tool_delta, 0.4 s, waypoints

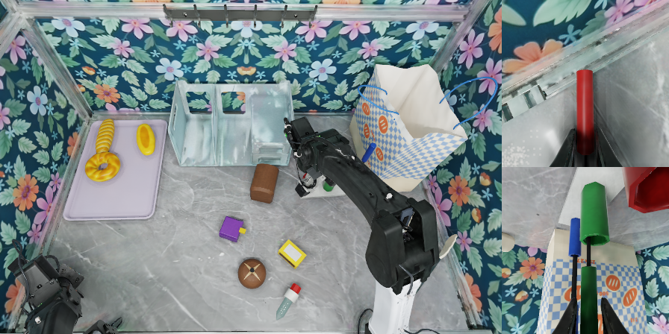R 252 700 440, 61 70 37, -52 0 86, 25. L -496 834 158, -56 76 32, 50 0 87, 20. Camera 853, 1 85 53, 100 -1 0

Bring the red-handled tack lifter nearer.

R498501499499499501567 L500499500500500500484
